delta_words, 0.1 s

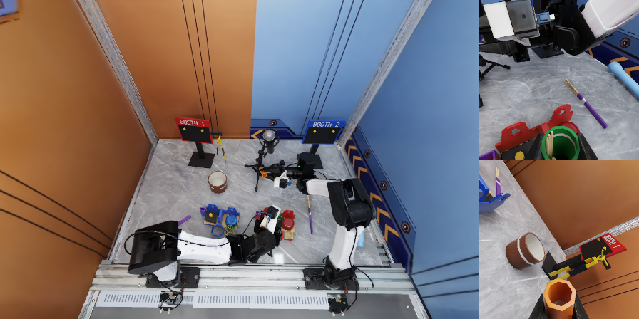R 104 722 507, -100 5 6, -1 -87 50, 21. L 143 730 298, 60 28 75, 80 -14 -59, 29. Camera 892, 0 78 63, 100 1 0

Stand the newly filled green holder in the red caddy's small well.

R right 8 up 1 near 10 tipnear 3 ccw 1 close 6 L right 6 down 5 away 2 tipaway 2 ccw 3 tipleft 4 close 6
